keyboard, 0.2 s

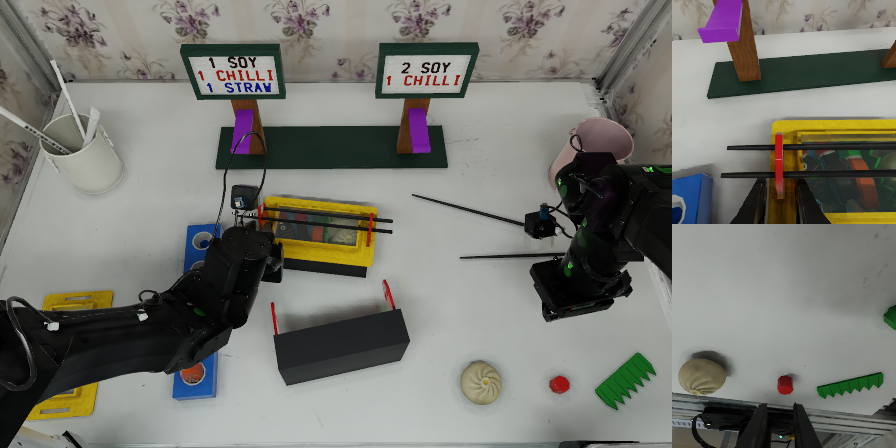R 303 618 208, 3 99 -16, 98 0 21, 17. L -121 638 354, 11 47 88, 99 0 -13, 19. Camera 717, 0 87 49, 100 0 0

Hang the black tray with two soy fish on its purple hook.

L> x19
